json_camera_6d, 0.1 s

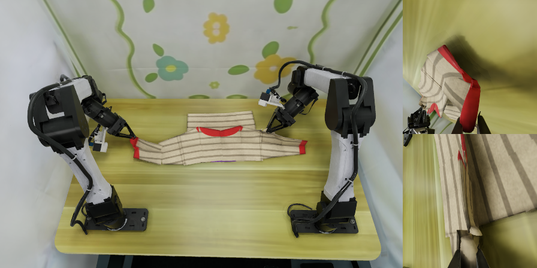R 248 -16 908, -65 68 33, 19 -28 94, 12. L -254 7 905, 65 56 52, -46 -26 85, 11. Camera 837, -2 -51 -86
{"right": {"position": [0.248, -0.016, 0.908], "rotation": [-0.732, -0.679, -0.050, 0.193, -0.277, 0.941], "gripper": 0.012}, "left": {"position": [-0.254, 0.007, 0.905], "rotation": [-0.607, 0.790, -0.087, -0.459, -0.259, 0.850], "gripper": 0.011}}

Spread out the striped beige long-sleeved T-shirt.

{"right": {"position": [0.251, -0.021, 0.908], "rotation": [-0.714, -0.698, -0.042, 0.205, -0.266, 0.942], "gripper": 0.000}, "left": {"position": [-0.256, 0.005, 0.909], "rotation": [-0.610, 0.785, -0.106, -0.468, -0.249, 0.848], "gripper": 0.000}}
